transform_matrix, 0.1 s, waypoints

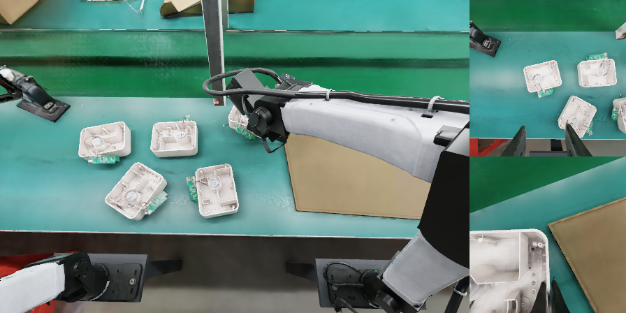R 384 -102 74, 53 -25 -81, -39 -92 2, 4. L 272 357 311, 49 1 -87, 1 -100 -1, 36. Camera 56 -7 552, 43 2 -90, 2 -100 -1
right matrix: 0.748 -0.392 0.535 0.384 -0.305 -0.920 -0.248 -0.102 0.589 0.023 -0.808 0.074; gripper: 0.004
left matrix: 0.874 0.013 0.487 0.272 0.007 -1.000 0.015 0.357 0.487 -0.009 -0.874 0.311; gripper: 0.036

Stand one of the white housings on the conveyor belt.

right matrix: 0.743 -0.358 0.565 0.405 -0.274 -0.933 -0.232 -0.136 0.610 0.018 -0.792 0.090; gripper: 0.000
left matrix: 0.873 0.013 0.487 0.273 0.007 -1.000 0.015 0.357 0.487 -0.009 -0.873 0.311; gripper: 0.035
